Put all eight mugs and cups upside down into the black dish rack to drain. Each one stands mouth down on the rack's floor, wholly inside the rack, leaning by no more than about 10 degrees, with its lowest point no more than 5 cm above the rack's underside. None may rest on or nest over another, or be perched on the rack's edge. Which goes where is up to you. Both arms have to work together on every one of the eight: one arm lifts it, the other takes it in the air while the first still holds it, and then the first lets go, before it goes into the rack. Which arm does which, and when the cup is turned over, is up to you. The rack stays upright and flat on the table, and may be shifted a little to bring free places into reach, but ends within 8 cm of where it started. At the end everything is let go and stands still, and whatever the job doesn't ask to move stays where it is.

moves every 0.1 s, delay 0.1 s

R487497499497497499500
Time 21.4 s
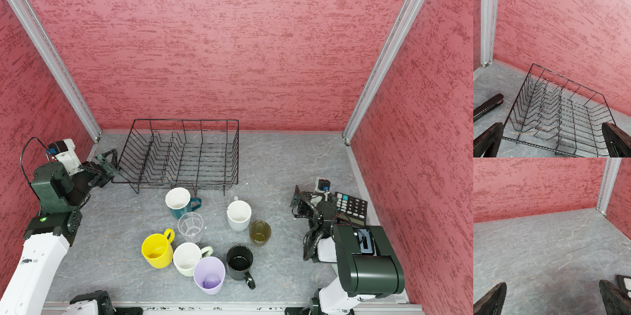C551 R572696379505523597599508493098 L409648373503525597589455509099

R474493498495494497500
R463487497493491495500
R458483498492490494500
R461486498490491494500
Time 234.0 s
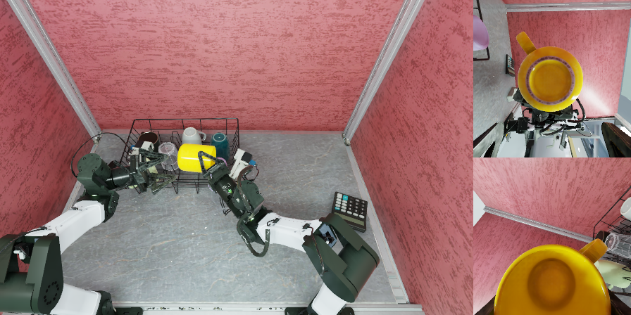C551 R481650374437480575508594532081 L461649364597498523499400496098

R499503500 L503500509499497499500
R500503500 L503500509499497499500
R500503501 L503501509498497499500
R500503501 L503501509498497499500
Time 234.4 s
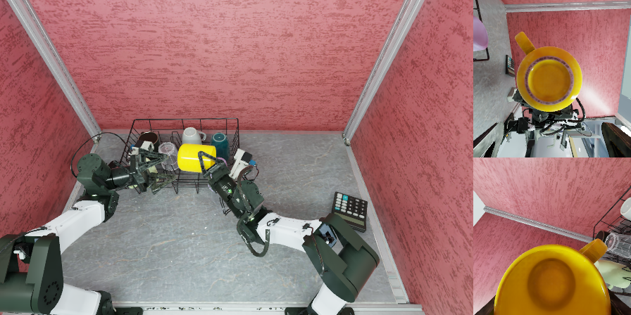C551 R481650374437480575508594532081 L461649364597497523499400495098

R499503500 L503501509498497499500
R500503500 L503501509498497500500
R500503500 L503501509498497500500
R500503501 L503501510498497499500
R500503500 L503501510498497499500
R500503500 L503501510498497499500
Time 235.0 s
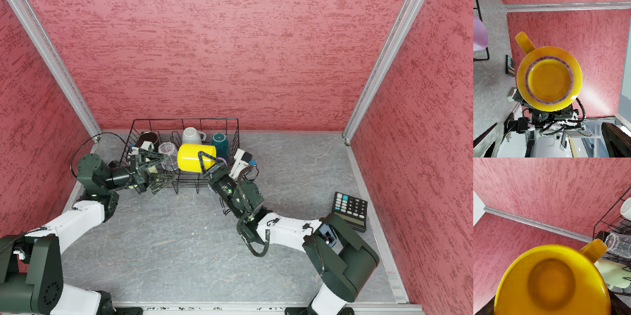C551 R481650374437480575508594532081 L461649364597497523499400495098

R500503500 L503502510498497499500
R500503500 L503502510498497499500
R500503500 L503502510498497499500
R500503500 L503502510498497500500
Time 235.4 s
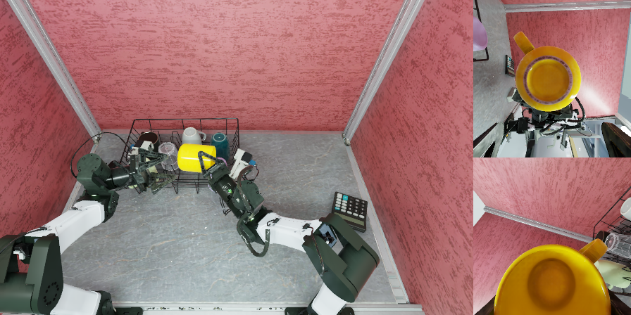C551 R481650374437480575508594532081 L461648364597497523498400494098

R500503500 L503502510497497500500
R500503500 L502503509497497500500
R500503500 L502503509498497500500
R500503500 L502503508498497500500
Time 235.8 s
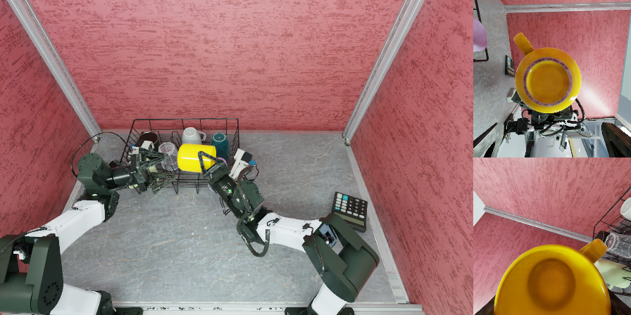C551 R481650374437480575508594532081 L461648364597497523498400495098

R500503500 L502503508
R500503500 L501503508
R500503500 L507502513
R500503500 L513501518
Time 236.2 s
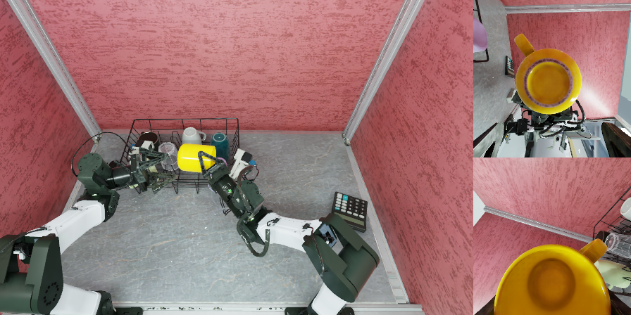C551 R481650374437480575508594532081 L461648365597497524498400495098

R500502500 L520501525
R500502500 L521505530497498500500
R500502500 L519509530496497500500
R500502500 L512511524496496500500
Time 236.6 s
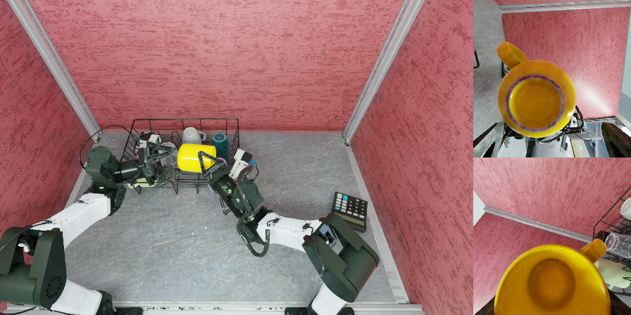C551 R481650374437480575508594532081 L467646368598496522498400493099

R499503500 L512509520497496500500
R499503500 L512507518497496500500
R499502500 L513507518497497500500
R499503500 L512507517498497501500
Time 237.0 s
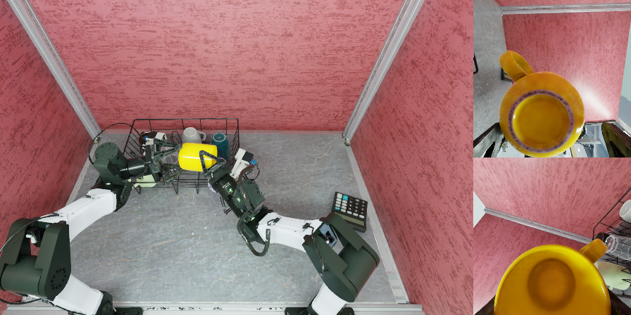C551 R482650375438479576508594532081 L470646371597496523498400495099

R499503500 L510507516498497501500
R499503500 L510507514498497501500
R498503500 L511507513498497501500
R498503500 L512507512498497501500
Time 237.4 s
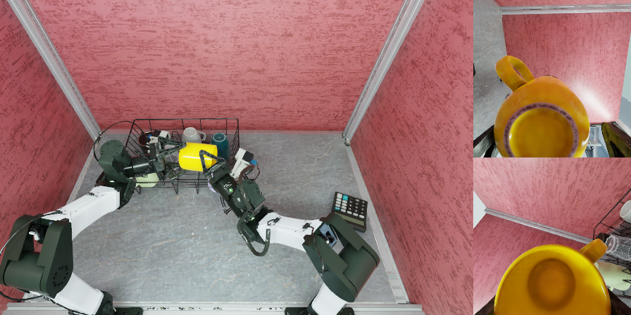C551 R482650375438479576508594532081 L473646373597497523498400495099

R498504500 L509507512498497500500
R498504500 L506508511499497500500
R498504500 L504508511499497500460
R498504500 L503508511498498501460
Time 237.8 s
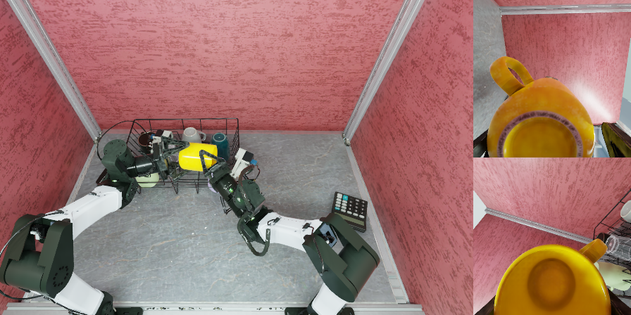C551 R482649374438478575507594533081 L475646373597497523498400496089

R498508501497500498490 L503505510500497500460
R497509501497499498490 L503505510500497500460
R497509501497499498490 L503505510500497500460
R497509500497499498490 L503505510
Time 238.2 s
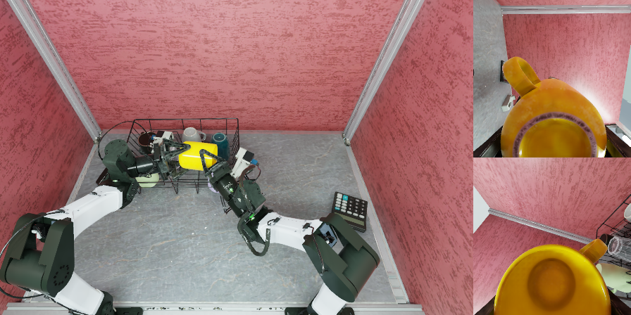C551 R482648374438477575506594534081 L475647373597497523498400497081

R497509500497499498490 L503505510
R497509501497499498490 L503505510
R497509501497499498490 L502505510
R497508500497499498490 L502504509
R496508499497499498490 L500504507
R495508498497499498490 L500503507501497501490
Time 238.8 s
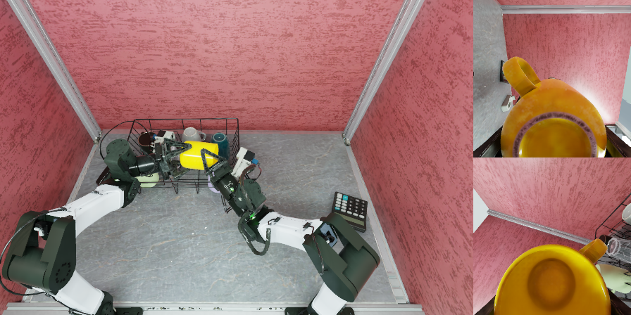C551 R483649375439478576507594533081 L476647374597497523498400497081

R495507498497499498490 L500503507
R495507498497499498490 L500503507
R495507498497499498490 L500503506501497501490
R495508498497499498490 L500503506501497501490
R495507498497498498490 L499503506501497501490
R495507498498499498490 L499503506501497501490
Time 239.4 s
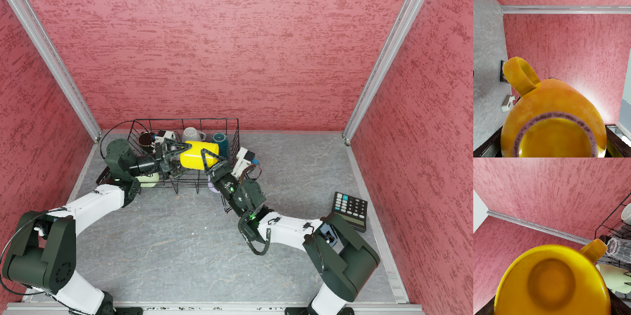C551 R483649375439478576507594533081 L476647374597497523498400498081

R495507498498499498490 L499503506501497501490
R495506497498499498490 L499502506501497500490
R495506497498499498490 L499502506501497500490
R495506497498499498490 L499502506501497500490
R495506497498498498490 L499502506501497500490
R495506497498498498490 L499502505501497500490
R495506497499498498490 L499502505502497500490
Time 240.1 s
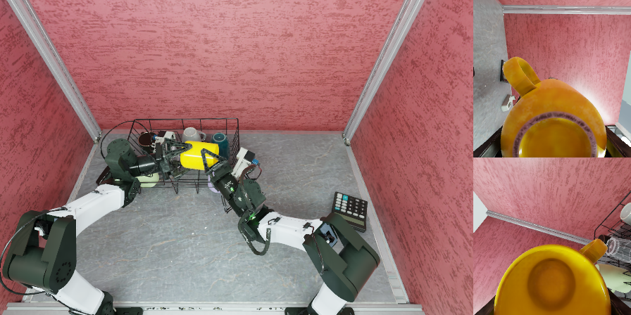C551 R483649375439478576507594532081 L476648374597498523498400498081

R495505497 L499501505502497500490
R495505497 L499501505502497501490
R495505497 L499501505502497501490
R495505497 L499501505502497501490
R494505497499498498490 L499501505502497500490
R495505497499498498519 L499501505502497500490
R495505497499498498519 L499501505502497500490
R495505497499498498517 L499501505502497500490
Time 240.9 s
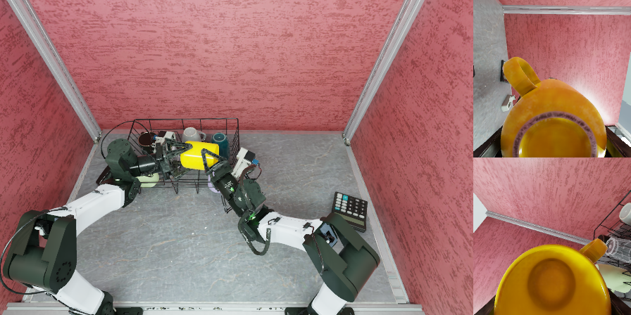C551 R483649375439479576507595532089 L476649375597498524498400498081

R498505500 L499496498
R498503499 L498495498
R498503499 L498495497
R508502498 L494495497
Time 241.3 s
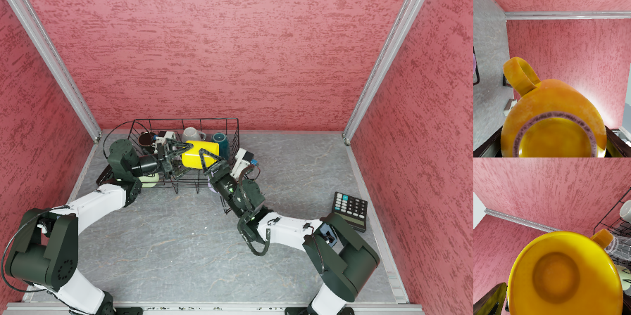C551 R482650375438479576507595532098 L476649376597498526499400497081

R517502497 L491495498
R531502495 L486496498500502500490
R542500497 L481496497
R546500500499503498500 L479498499501503504490
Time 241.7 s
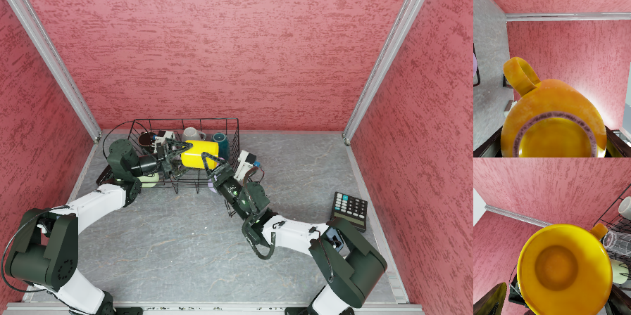C551 R486650372435480574507594532098 L475649377596498527499400497081

R543499500499504497500 L480500498501505508490
R532507500497503492500 L488501497503507514490
R524519503494504487500 L493499495505510518490
R518528506492505484500 L495500493505511522490
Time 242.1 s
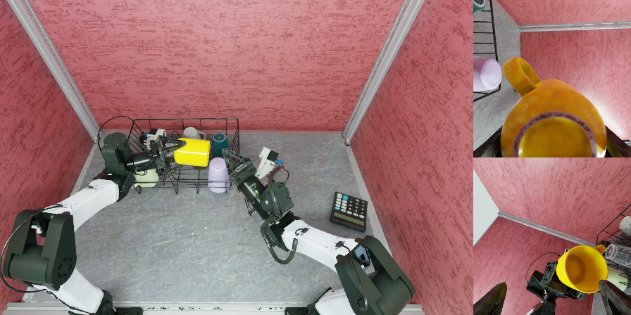C551 R499642370438475574507592538098 L469652382594508532509400497081

R518533507491506482500 L495506492503511523490
R519534508491507481500 L494515492500510524490
R520533507491507481500 L493521491498508524490
R520532507492507481500 L493521490497508523490
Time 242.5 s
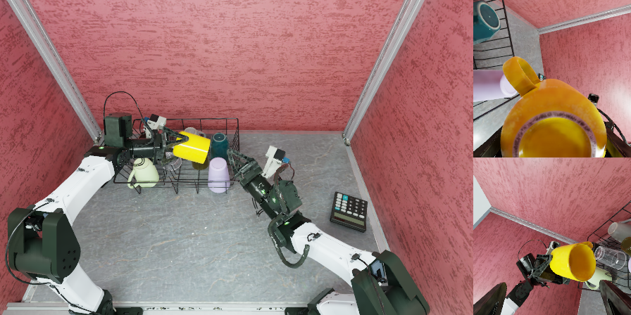C551 R504642369438481576518591537098 L468652386591530530535407487081

R520532507491507481500 L495515489498508522490
R521532507491508481500 L496508491499508521490
R521531507491508481500 L498505491500508520490
R521528506492508481500 L500503491500508519490
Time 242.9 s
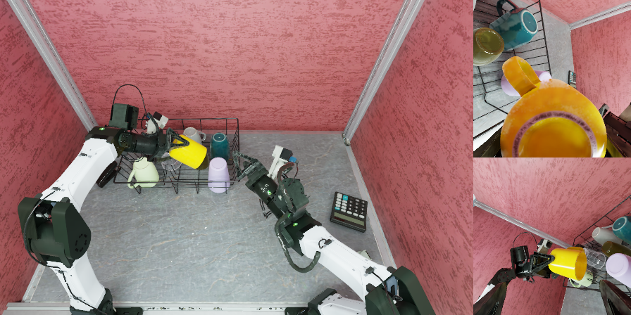C551 R509644369439490579532588536098 L464659390578555529561422485081

R522526507493508481500 L500504492499507519490
R523523506493508482500 L499504494499505519490
R523520507494508483500 L499504495499504519490
R523517506494508483500 L498504496499504519490
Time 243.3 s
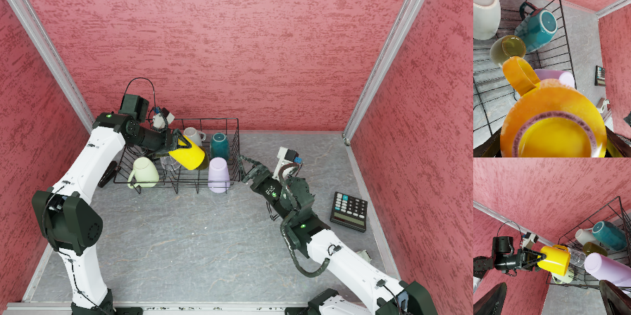C551 R514647369442500582546583532098 L463663392562573528579442479081

R523516506495508483500 L498504497500504519490
R524515505494508483500 L498504498500503519490
R525515505494508483500 L497506497499502519490
R525515505494509483500 L497505498499502520490
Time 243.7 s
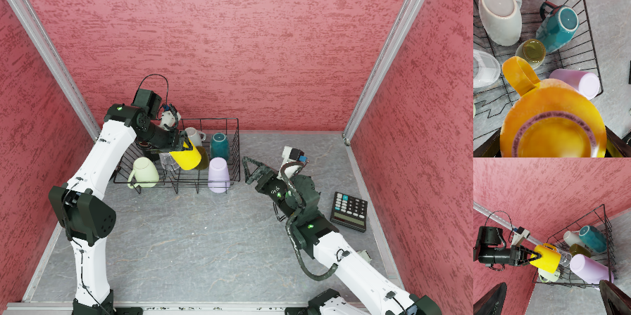C551 R519648368446507584558576531098 L461666395542586530590465474081

R525516505495509483500 L496506499500501520490
R525517504494509483500 L495509498499501519490
R527516505494510483500 L494512496499500519490
R527514505495510485500 L495518495498499514490
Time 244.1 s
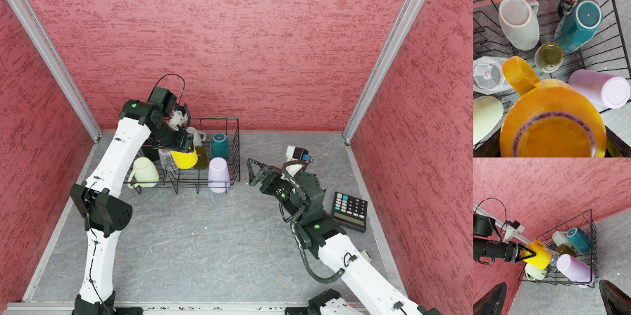C551 R523649368450514585568567529098 L461669398520592533595490470081

R525513505495509486500 L496520494498499508490
R523514505495509488500 L498519494498498504490
R519512505495508490500 L500501496
R517511505495507492500 L504483499506498495490
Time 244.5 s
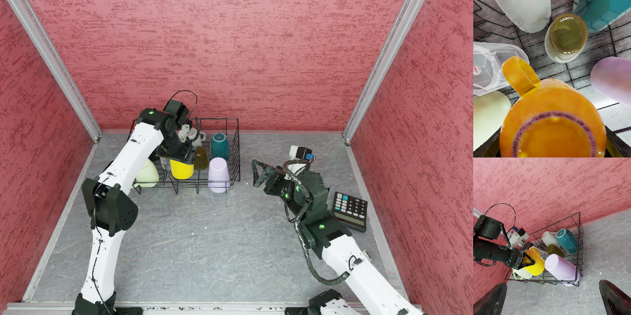C551 R527650368455519587576560526098 L458683397504597525595504468081

R516509505496507494500 L507477499507498492490
R516508505496507495500 L507479495506499492490
R515508504496507495500 L507482493504499492490
R515508504496507495500 L507484493504498492490
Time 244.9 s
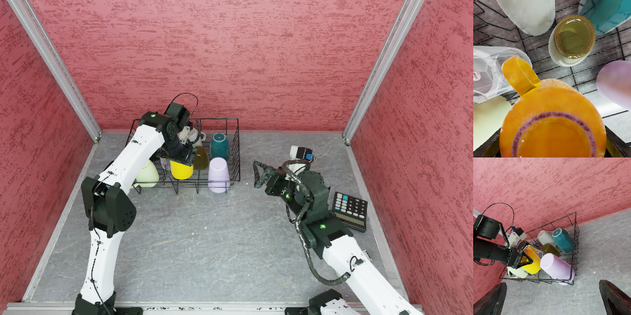C551 R529650368456521587578557525098 L458685399503596528595506468081

R515507505496507495500 L508484494504498492490
R515507505496507496500 L507483493503498492490
R515506505497507496500 L507479493503498492490
R514507505496507497500 L507476493504498492490
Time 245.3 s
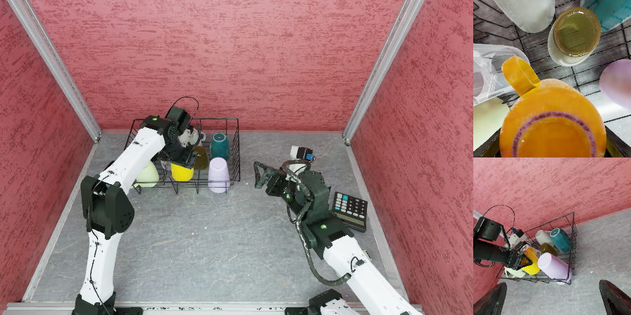C551 R529651367457522588580555525098 L458689399503596528595506468081

R513507505496506497500 L507475492503498492490
R513507505496506497500 L506475492503498492490
R512507505496506497500 L507474492503498492490
R512507505496506498500 L506474492502498492490
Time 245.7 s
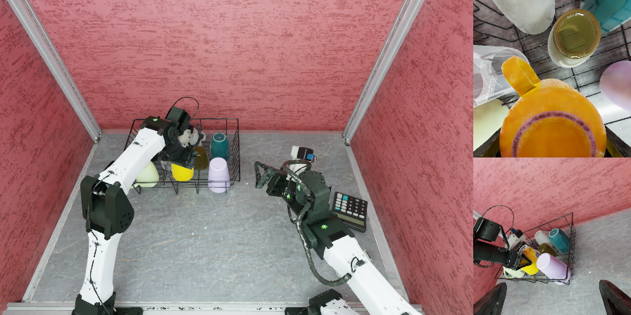C551 R530651367458523588580555524098 L458689399503596529595507468081

R511506505496506498500 L506475491502498492490
R511506505496506498500 L506475491502498492490
R511506505496506498500 L506475491502498492490
R512507505496506498500 L506475491502498492490
R512507505496506498500 L506475491502498492490
R510507504497505498500 L506477491502498492490
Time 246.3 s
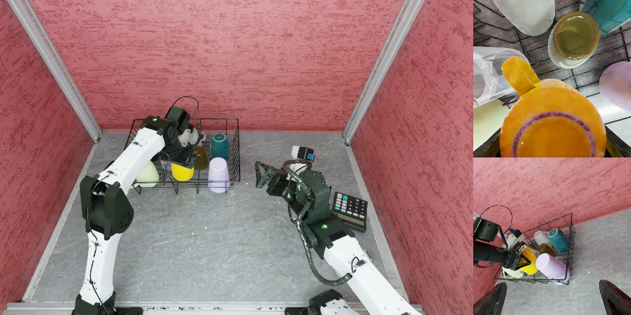C551 R531651368459523588581554523098 L458687399504595530595506468081

R508506503497504498500 L505483492501499494490
R508506503497504498500 L504493495499499496490
R508506503497504498500 L503503497498499498490
R508505503497504498500 L503506497497499498490
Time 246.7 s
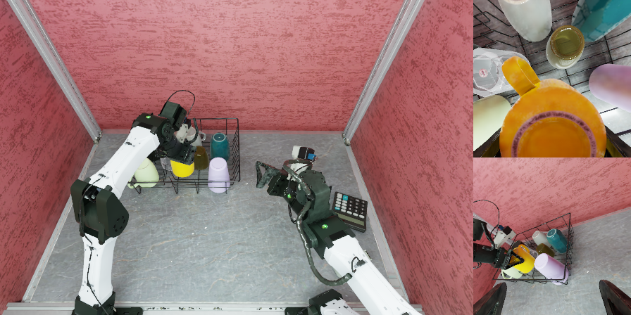C551 R531651368459524588581554523098 L459681398508594534595503469081

R507505504497504499500 L502506498497499499490
R507505504498504499500 L502506498
R507505504498504499500 L502506498
R507505504498504499500 L502505499
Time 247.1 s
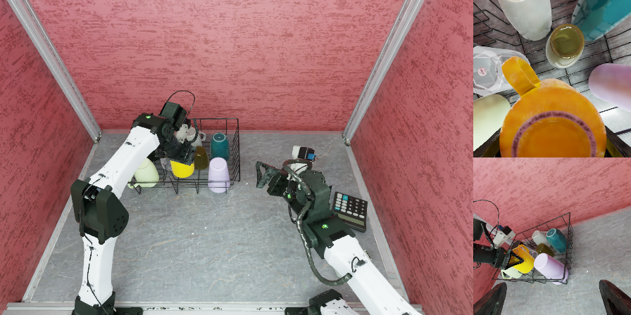C551 R531651368460524588581554522098 L459681397508594533595503470081

R507505504498504499500 L503505499
R507505504498504499500 L503505500
R507505503498504499500 L503504500
R506505503498503499500 L503504501
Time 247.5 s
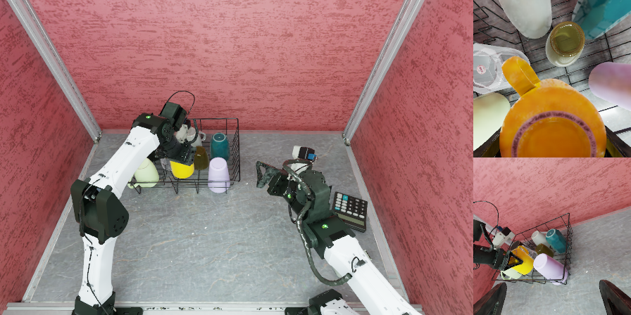C551 R531651368460524589581554522098 L458681397508594532595503470081

R505505502498502499500 L503505501
R503505502498502499500 L503504501
R503505502498501499500 L503504501
R502505501 L503504501
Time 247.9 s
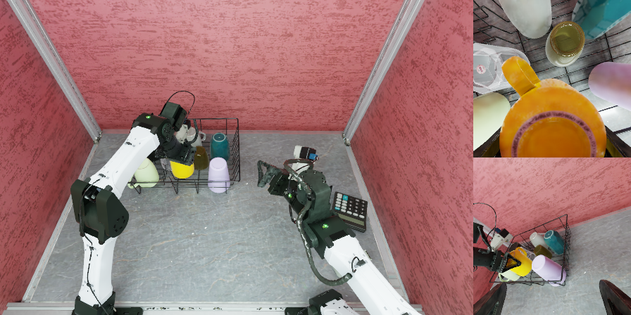C551 R532651368462524589582554520098 L459681397508594532595503470081

R502505501 L503504501
R501505501 L503504501
R501505501 L503504501
R501505501 L503511501500500499490
R501505501 L504517500501501498490
R501505501 L504527500502501498490
R501504501 L505526500503501498490
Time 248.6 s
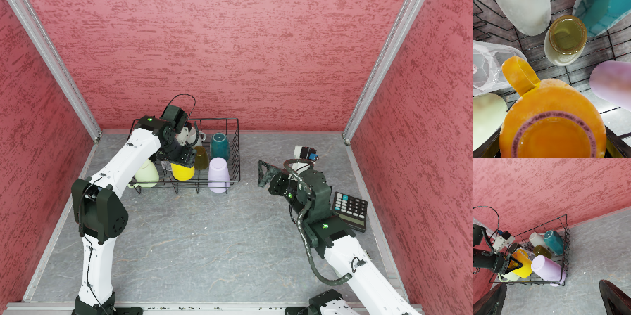C551 R533651368462524589582554520098 L459686396507595530595502470081

R501504501 L506514505506500497490
R500503501 L506506509508500496490
L505502509508500496490
L504502508506500497490
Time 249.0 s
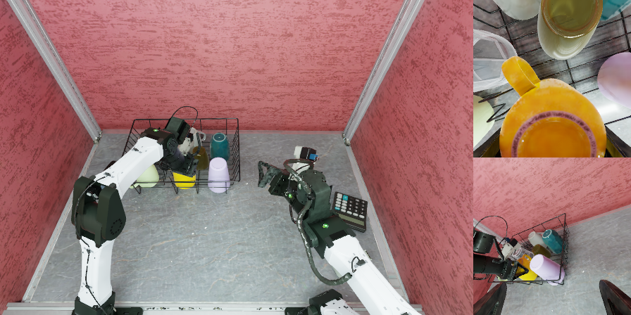C551 R533652368463525589582554519098 L459695395508595530595502469081

L503503506505500498490
L502503505504500498490
L502505503503500498490
L502504503503500498490
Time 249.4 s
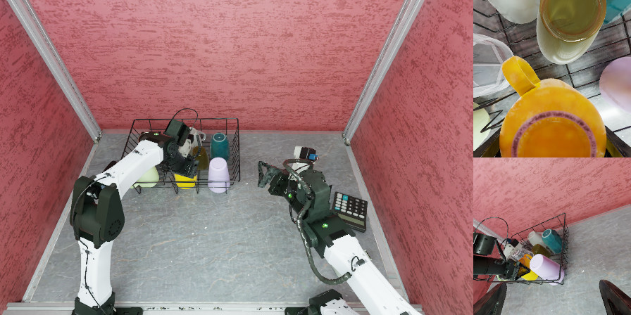C551 R533652368463526589582554519098 L459697396509594532595502469081

L501507502
L501507501
L500506500
L500506500
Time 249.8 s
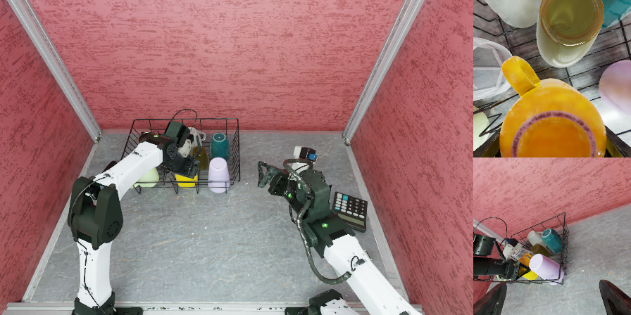C551 R533652368463526589582554519098 L460697396510593535595502469081

L500506499
L500506499
L500506499
L500506499
L500506499
L499506498
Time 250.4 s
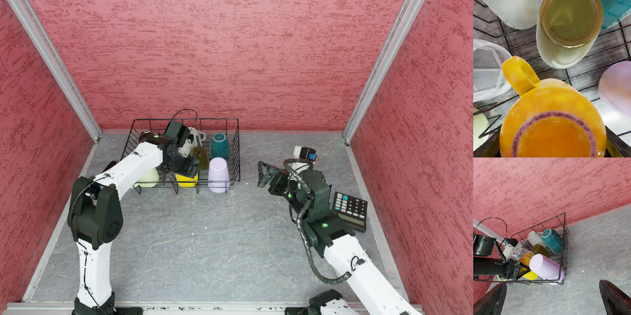C551 R533652369463526589582553519098 L460697397510593536595501469081

L499506498
L499506498
L499506498
L499506498
